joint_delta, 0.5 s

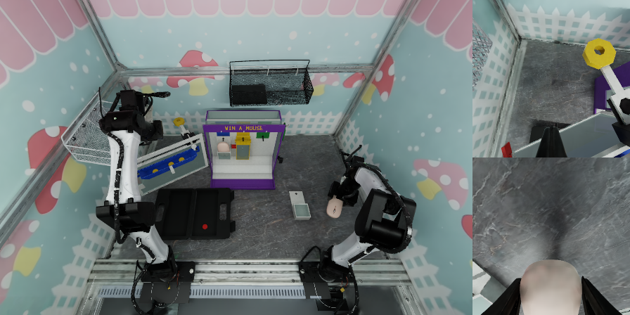R joints -21 95 65 -59 0 8, 269 -408 69, 2 -1 -100, -48 -88 0, 56. L joints 7 103 128 -77 0 0, 419 357 343, 61 8 -78, 13 -99 -1, 0. Camera -126 37 881, 62 1 -78, 0 -100 -1

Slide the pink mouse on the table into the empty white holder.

R624590645442489519486
